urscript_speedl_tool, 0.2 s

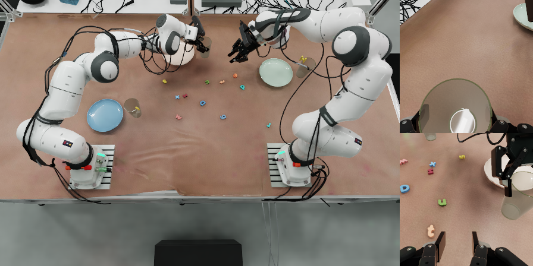R 185 1075 826, -69 71 -14, -19 0 98, 41. L 43 1109 945, 64 73 24, 35 0 -94, 79. Camera 1193, 1 94 33, 100 -1 0

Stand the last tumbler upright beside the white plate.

speedl(in_tool([0.001, 0.001, -0.001, 0.00, 0.00, 0.00]), a=5) # right
rq_move(140) # right
speedl(in_tool([0.000, 0.005, 0.001, 0.00, 0.00, 0.00]), a=5) # left
rq_move(90) # left
